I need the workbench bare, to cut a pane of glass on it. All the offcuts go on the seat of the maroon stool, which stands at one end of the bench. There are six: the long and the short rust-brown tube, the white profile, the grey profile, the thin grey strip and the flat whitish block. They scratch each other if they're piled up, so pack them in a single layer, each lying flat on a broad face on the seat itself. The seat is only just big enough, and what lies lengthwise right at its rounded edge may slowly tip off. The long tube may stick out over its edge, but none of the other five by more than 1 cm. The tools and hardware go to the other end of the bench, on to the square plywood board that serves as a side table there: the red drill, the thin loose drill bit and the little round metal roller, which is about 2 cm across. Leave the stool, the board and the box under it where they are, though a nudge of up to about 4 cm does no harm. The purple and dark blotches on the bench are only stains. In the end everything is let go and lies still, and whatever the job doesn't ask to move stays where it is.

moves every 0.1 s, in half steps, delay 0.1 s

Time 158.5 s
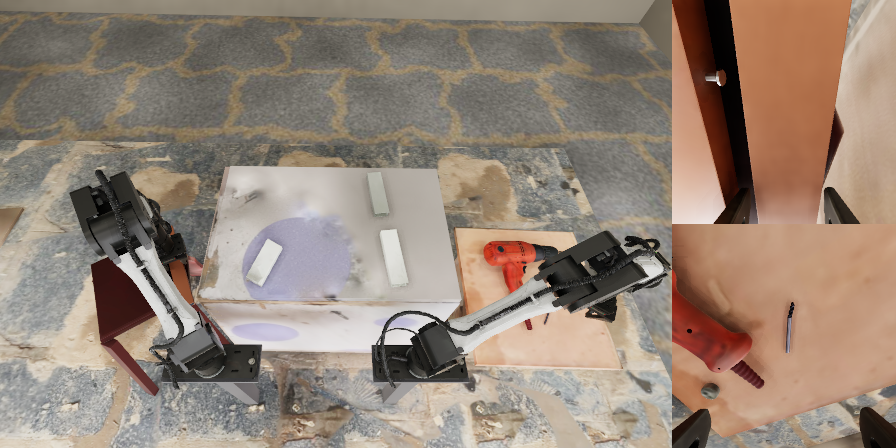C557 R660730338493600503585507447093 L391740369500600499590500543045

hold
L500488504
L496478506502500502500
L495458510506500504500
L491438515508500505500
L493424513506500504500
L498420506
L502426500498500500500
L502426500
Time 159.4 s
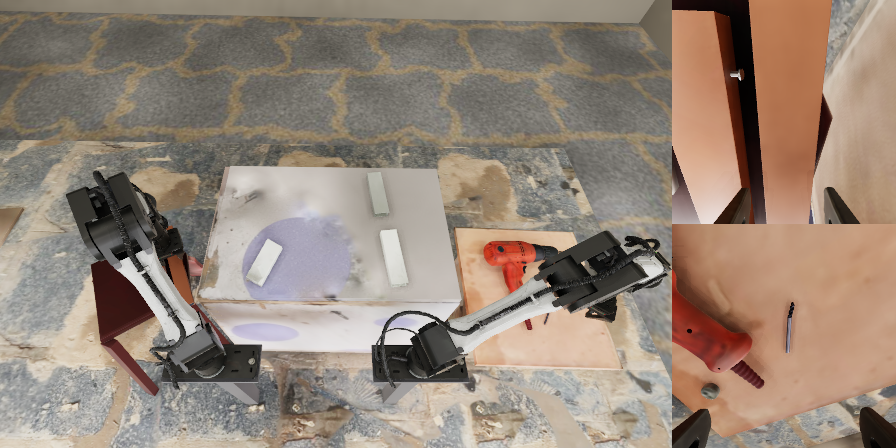C557 R660730338493600503585507447093 L391733370499600501590500543045

L502424500498500498500
L504422500498500498500
L504418500
L506416500498502498500
L512412499500504500531
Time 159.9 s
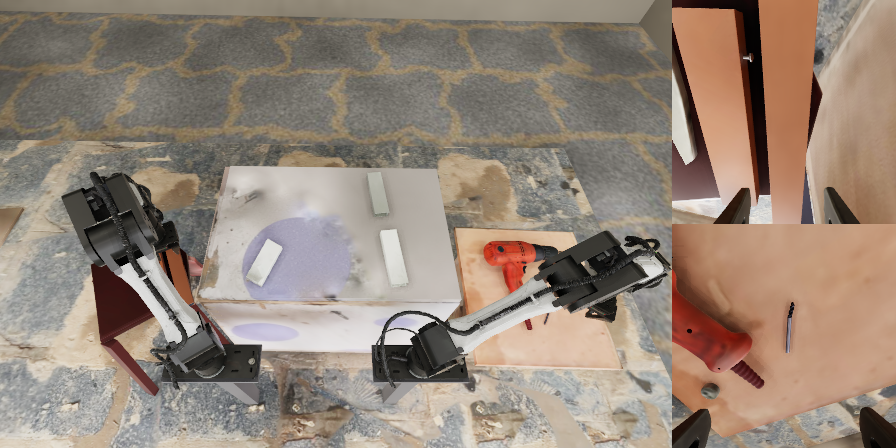C557 R660730338493600503585507447093 L391724369501600499590500543045

L516408499500506500531
L524408498500508500517
L526408498500508500500
L528408496500510500500
L530408494500510500500
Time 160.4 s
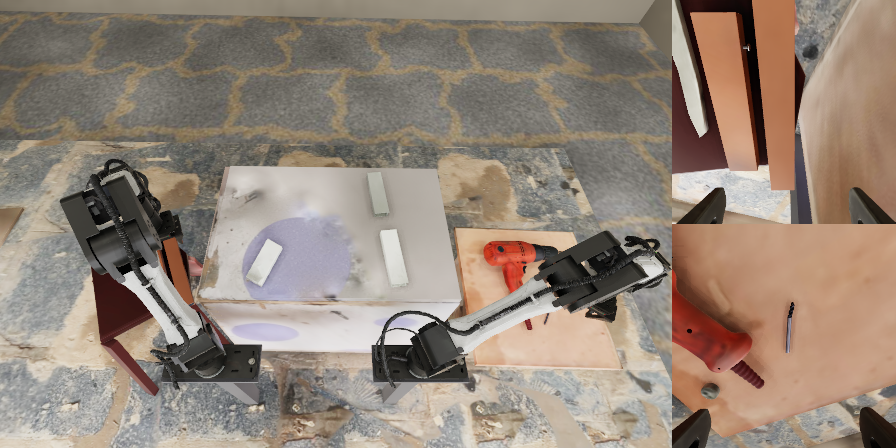C557 R660730338493600503585507447093 L394712369501600499591500541076

L543414491500516500500
L559420489500520500500
L577434484500526500500
L585448481500528500500
L590462475498530500500
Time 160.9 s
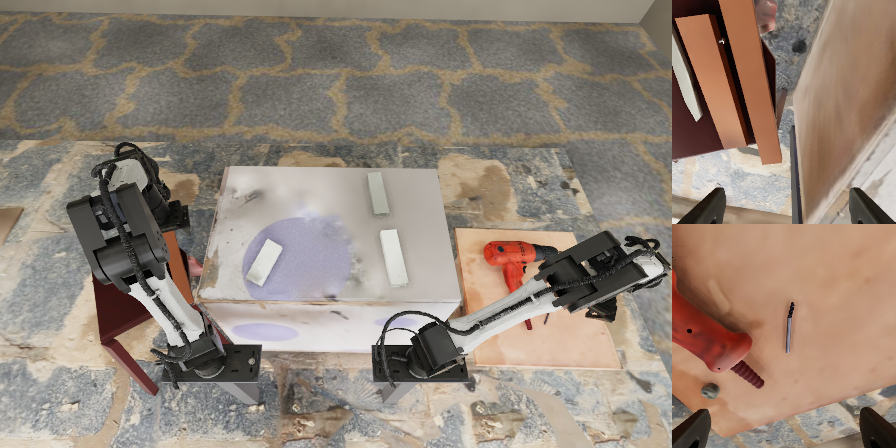C557 R660730338493600503585507447093 L404701370500600500596500529076

L592474469496530498500
L590476469496530498500
L586474469498528500500
L584474472500528500500
L584474472500526500500
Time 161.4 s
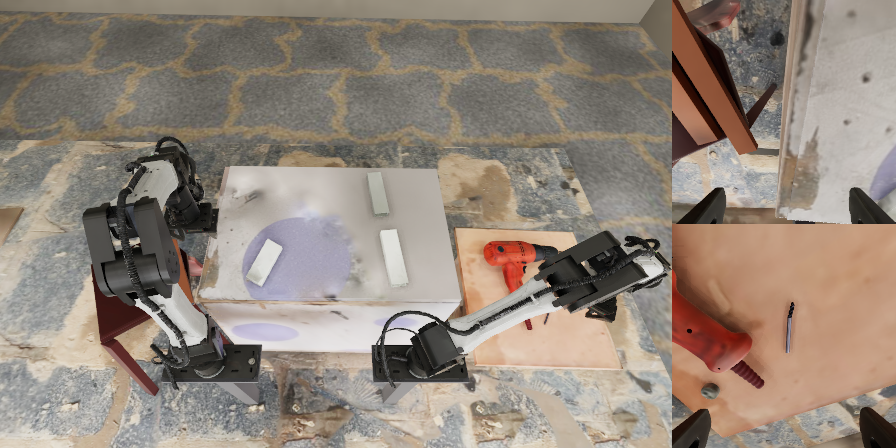C557 R660730338493600503585507447093 L423698368500600499600500508076

L580478472498524500500
L578480470498522500500
L576484470498520500500
L574484468498518500500
L572486470498518500500
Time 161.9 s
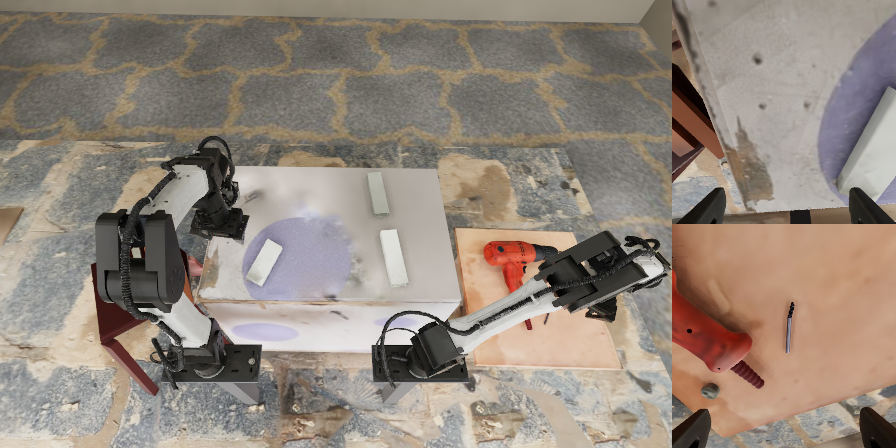C557 R660730338493600503585507447093 L440696365500600500599500485076

L568486471498516500500
L546486474498508500500
L536486475498506500500
L530486476498504500500
L532486475498506500500
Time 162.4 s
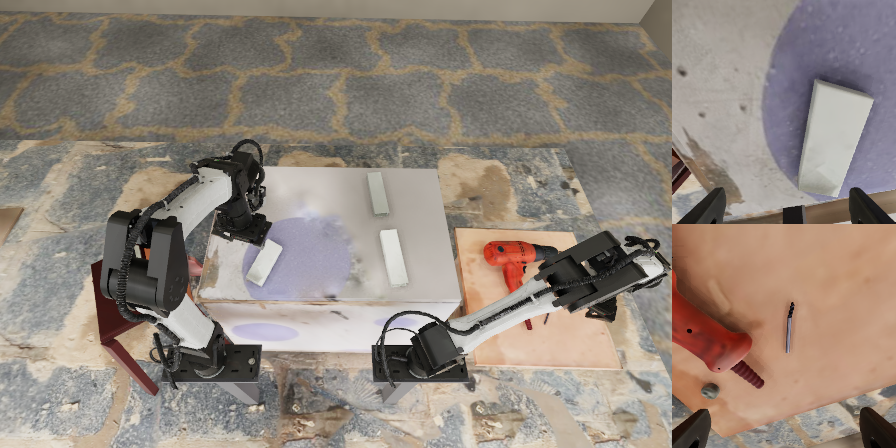C557 R660730338493600503585507447093 L452696363500600500596500472076

L530486476498506500500
L516486479
L512486479498498500500
L510486479498498500500
L514486479498500500500
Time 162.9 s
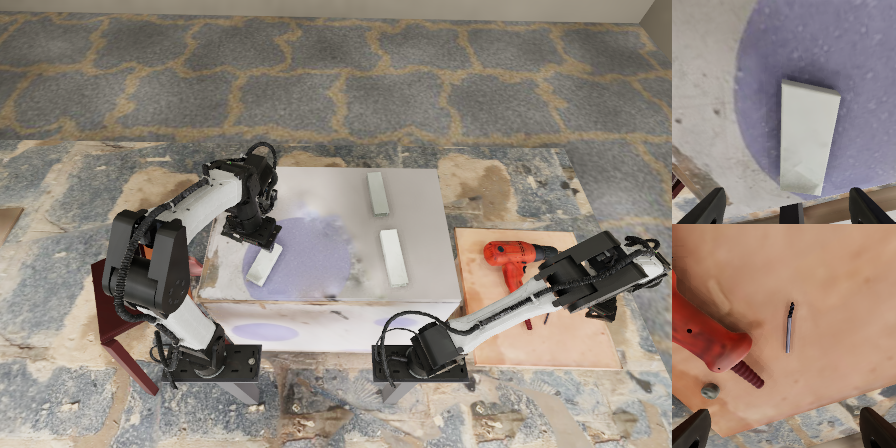C557 R660730338493600503585507447093 L458696362500600499594500466076

L514488479498502500500
L514488479
L511488481500500500500
L505488484
L499486486
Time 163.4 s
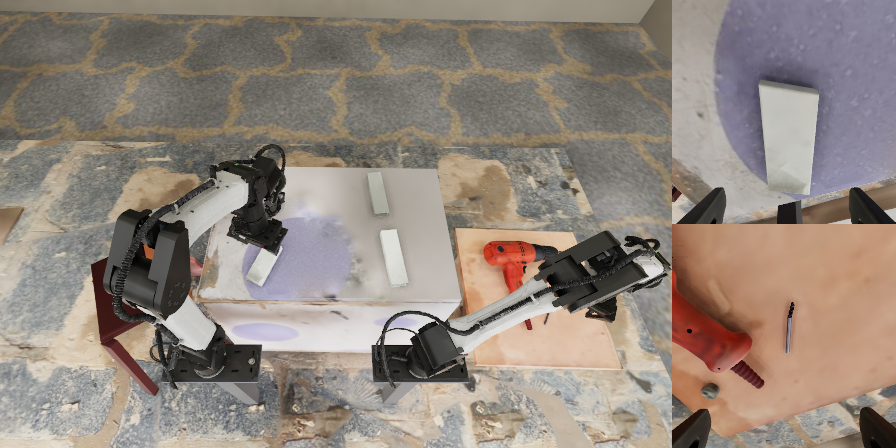C557 R660730338493600503585507447093 L461696360500600499593500463076

L497486488
L497486488
L497486488
L497488488
L499492490
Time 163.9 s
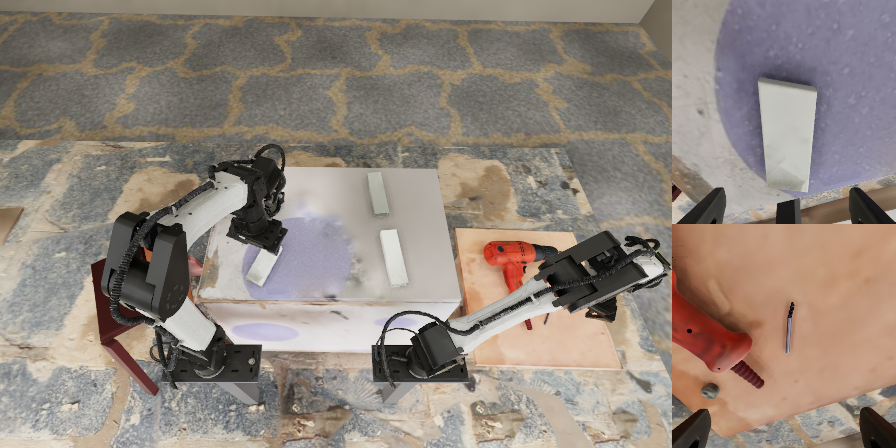C557 R660730338493600503585507447093 L461695360500600500593500463076

L499498492
L500500496
hold
hold
hold
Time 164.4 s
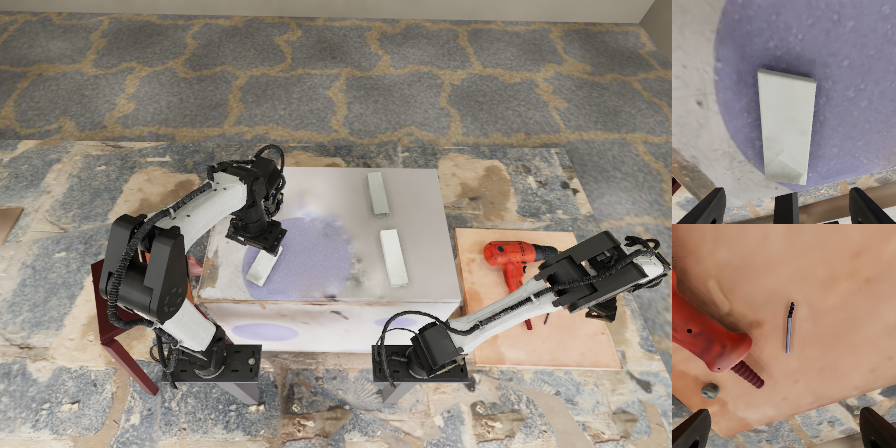C557 R660730338493600503585507447093 L461695358500600499593500464076

L500514498
L498526494
L498540494
L503542508
L508542519510500497500
L510542525512500495500
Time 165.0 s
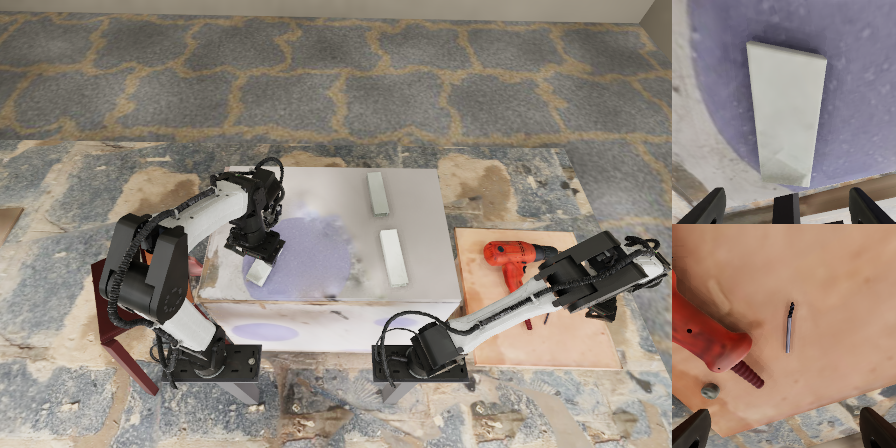C557 R660730338493600503585507447093 L459701354498600494593500464076

L510532525510500495500
L510532525510500497500
L508532525508500497500
L508536521506500498500
L508530519
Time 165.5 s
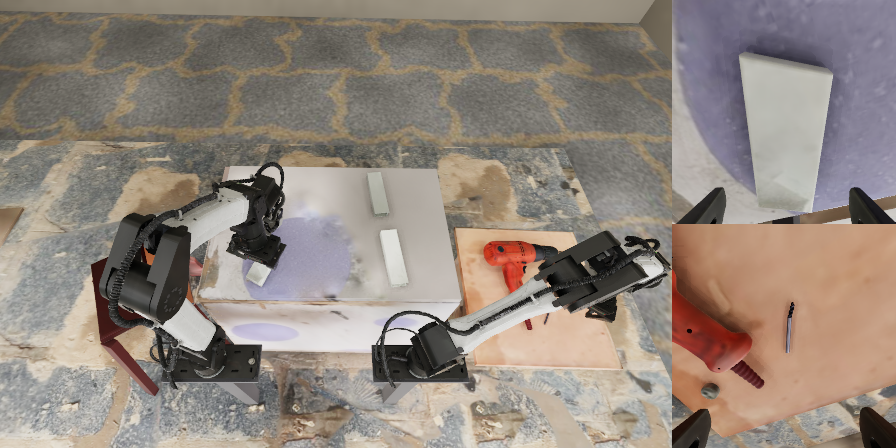C557 R660730338493600503585507447093 L459705355499600497593500464076

L508528521
L508526521
L506528520
L505528518
L506528520
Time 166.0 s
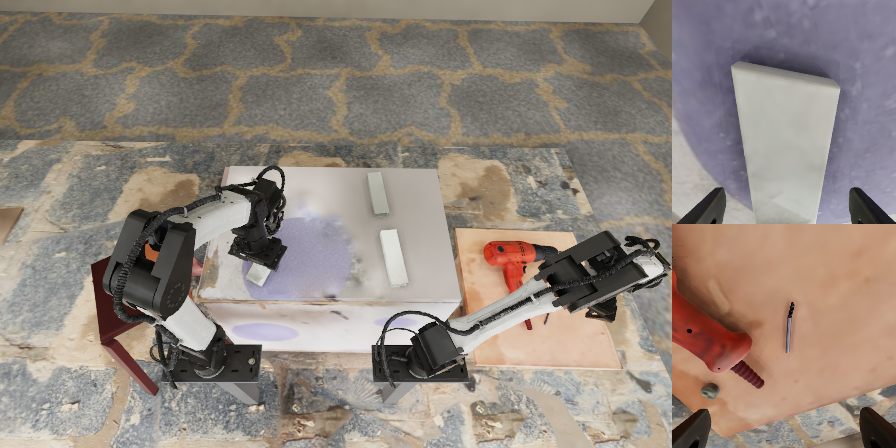C557 R660730338493600503585507447093 L460708355499600498593500464076

L506524520
L505520518
L505516516
L505514514
L503514514
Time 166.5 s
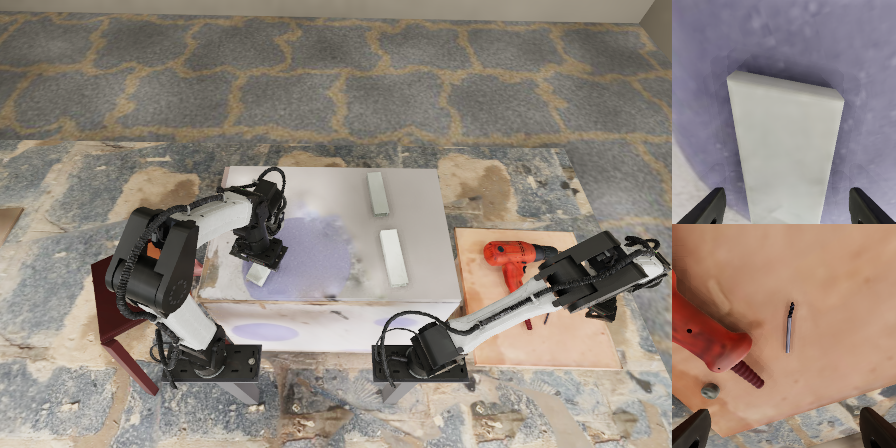C557 R660730338493600503585507447093 L460710356499600498593500464076

L503512512
L503508508
L500502506
hold
hold
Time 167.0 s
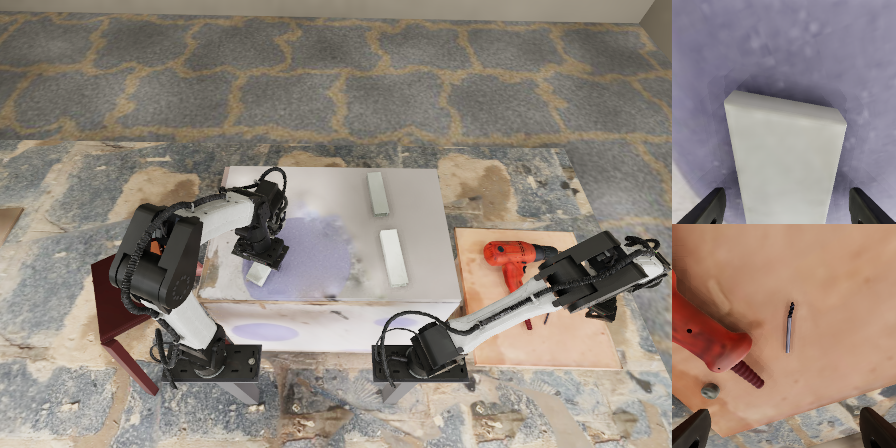C557 R660730338493600503585507447093 L460712357500600499593500464076

hold
L500500498500500500460
L500500498500500500460
L500500500500500500460
L500500500500500500460
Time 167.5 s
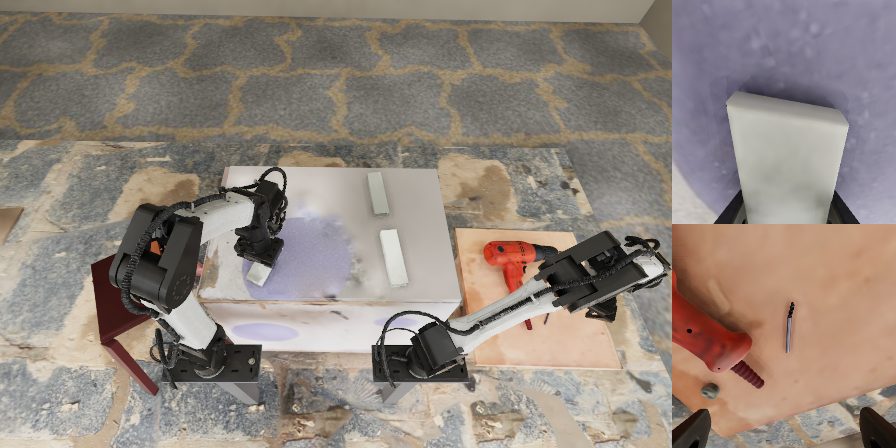C557 R660730338493600503585507447093 L460712358500600499593500464045

L500500500500500500460
L500500500500500500460
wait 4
L502484504504500500490
L503468508508500497490
L503450510510500497490
L503434510512500495490
L501426508508500497490
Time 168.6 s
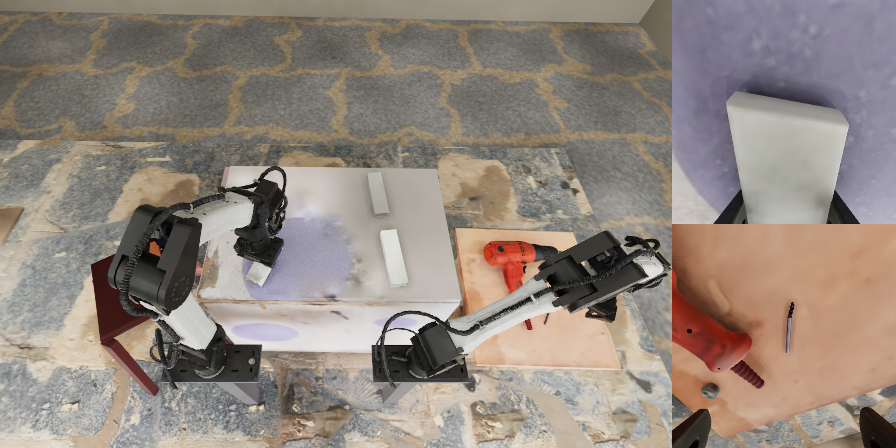C557 R660730338493600503585507447093 L460710358500600501593500464045

L498426506504498498490
L488436501496492500490
L477442494492488503490
L452454498492472503490
L434464503494458502490
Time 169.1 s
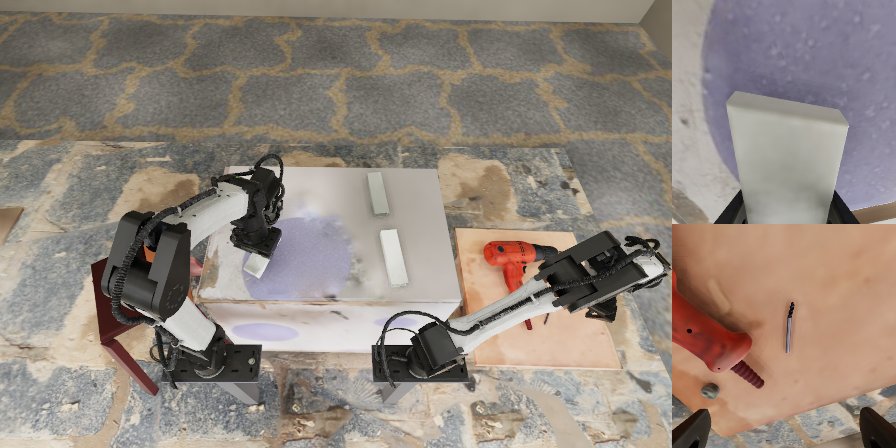C557 R660730338493600503585507447093 L459702359500600501594500467045

L422472506496448500490
L425474510500446500490
L427474512502446500490
L429476509504446500490
L428476507504446500490
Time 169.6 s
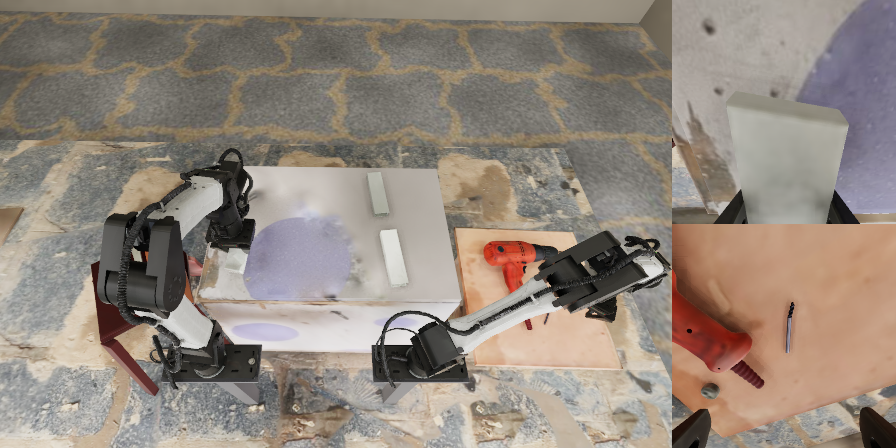C557 R660730338493600503585507447093 L444701361500600497600500499045

L428476505504446500490
L430478501504446500490
L430478497504446500490
L431478495504444500490
L431480491504444500490
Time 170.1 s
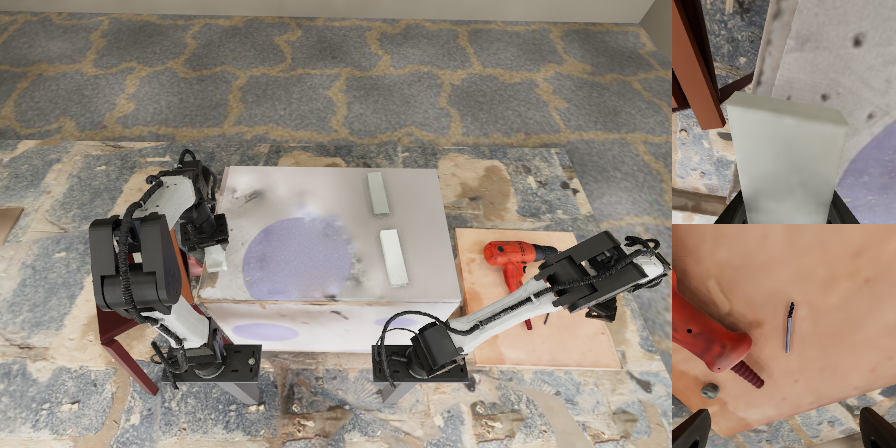C557 R660730338493600503585507447093 L429701360500600497594501533045

L433480487504444502490
L433480485504446502490
L435482483504446502490
L433482483504444502490
L432482481504444502490
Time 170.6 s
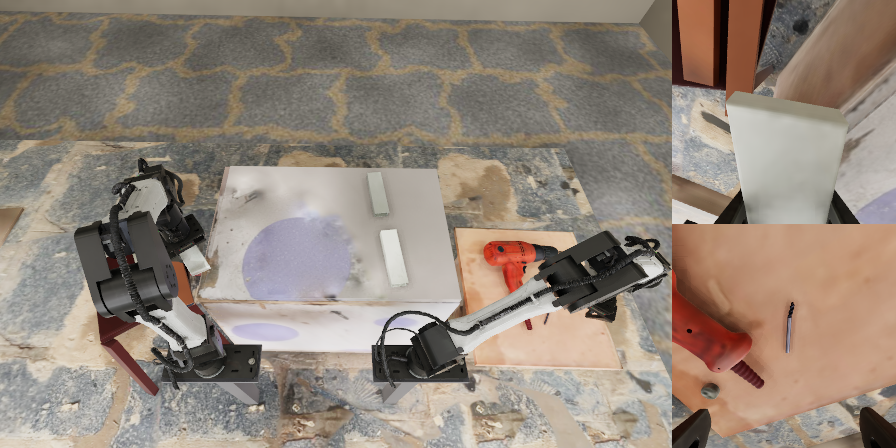C557 R660730338493600503585507447093 L415701357501600498577501564045

L432484481504444502490
L432490481504444502490
L431498483504444502490
L429514483502444502490
L427528486504444502490
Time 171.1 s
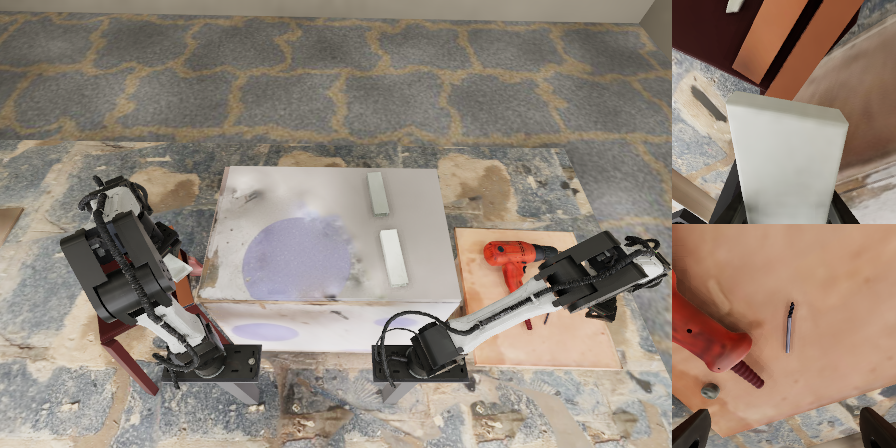C557 R660730338493600503585507447093 L403702350502600497549502587045

L427536486504444504490
L426542482506444504490
L430548477504446504490
L430550475504446504490
L430548477504446504490
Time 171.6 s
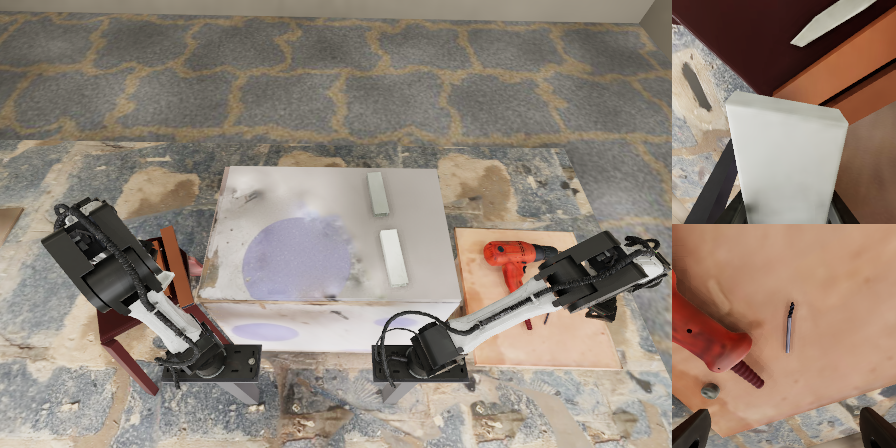C557 R660730338493600503585507447093 L389711345502600498516502599045

L428548477504444504490
L428546475504444504490
L432542477504448504490
L447526488504462506490
L450518496504468506490
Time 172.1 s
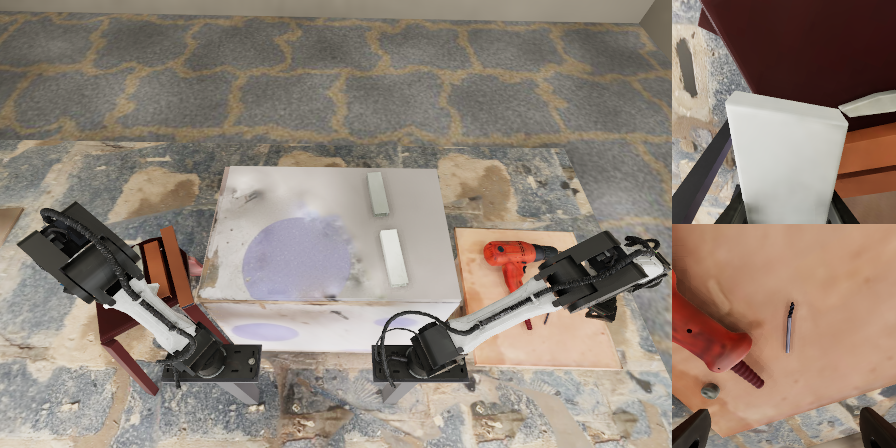C557 R660730338493600503585507447093 L378722337504600497483503599045

L452512500505470508490
L452512496504472506490
L454508496504474506490
L460502501505480508490
L462500505505484508490
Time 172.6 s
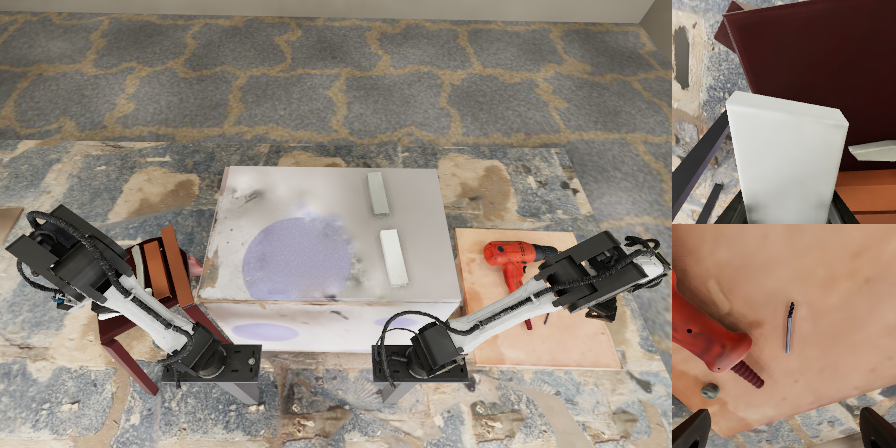C557 R660730338493600503585507447093 L373727335504600498468503595045

L466500505504486506490
L466502501502484504490
L466502501502484504490
L466502501504484506490
L468500502504486506490
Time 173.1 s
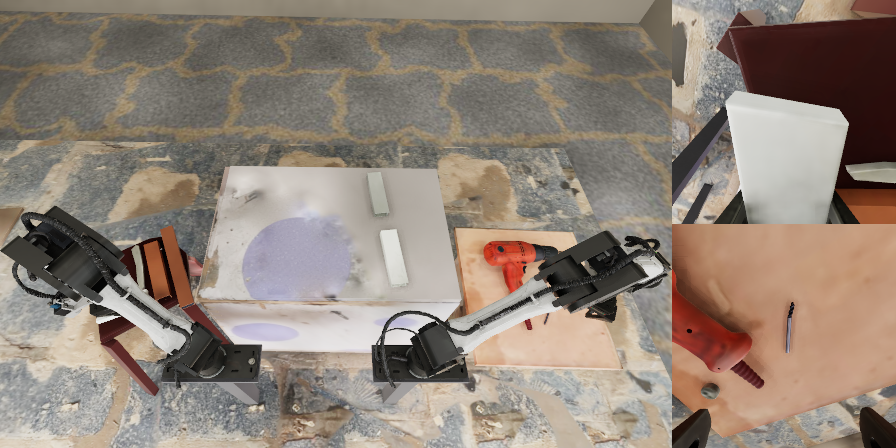C557 R660730338493600503585507447093 L370729334503600498462503592045

L472496502504490506490
L476494506502492504490
L478492506502494504490
L480492506502496504490
L480492506502496504490
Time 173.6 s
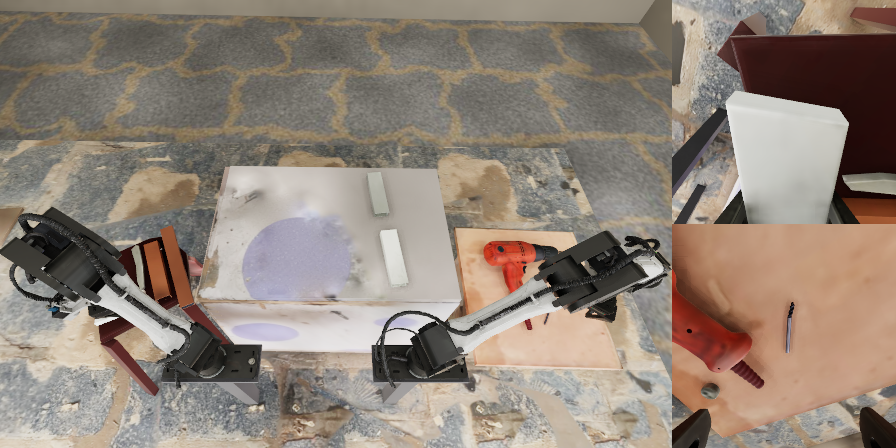C557 R660730338493600503585507447093 L369730334502600499458502591045

L484494503
L490496501
hold
hold
hold
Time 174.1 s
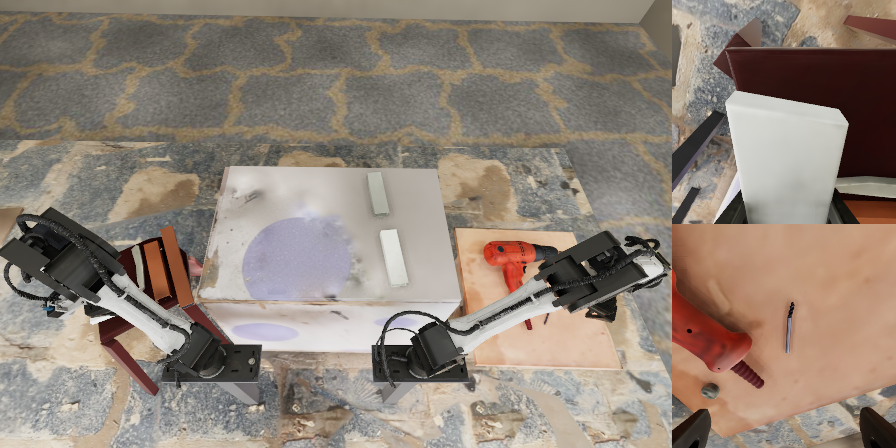C557 R660730338493600503585507447093 L367729334501600500457501590045

hold
L500512500
L500524498500502498490
L498536498
L496538500502504502490
L494526502502504504490
L498524502502506504490
L504526500
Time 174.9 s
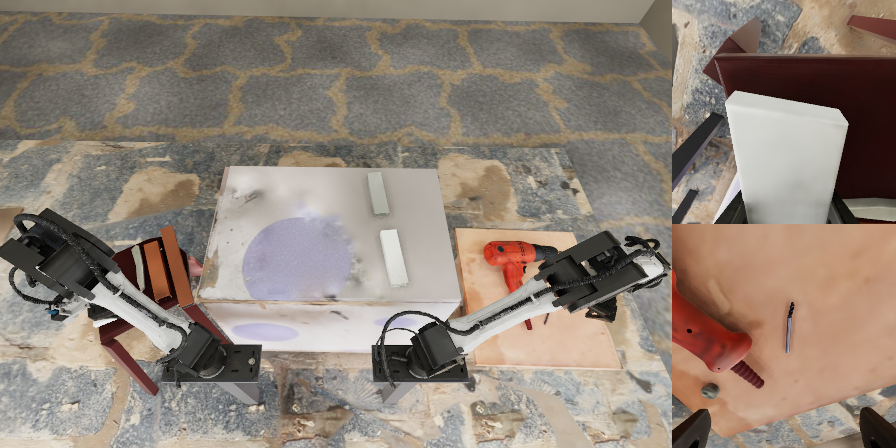C557 R660730338493600503585507447093 L366734334501600499456501590045

L508530497
L510530495
L512528495
L512524495
L512522495
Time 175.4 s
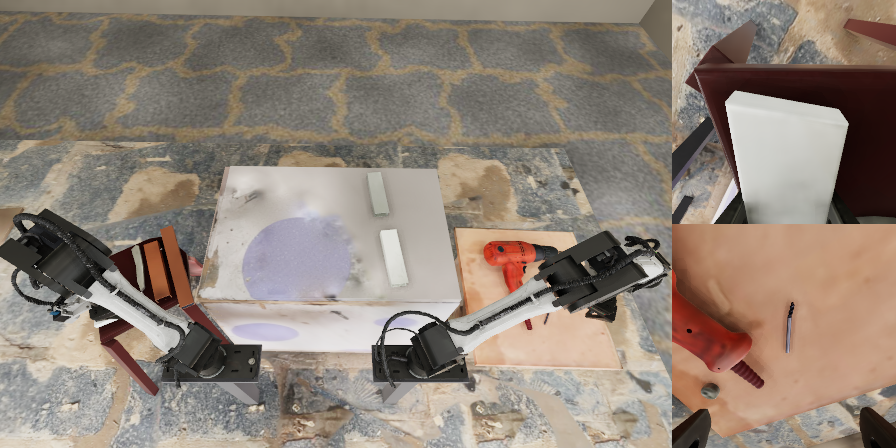C557 R660730338493600503585507447093 L364738335500600500456500590045

L512522495
L514518495
L514514495
L514510495
L514508495
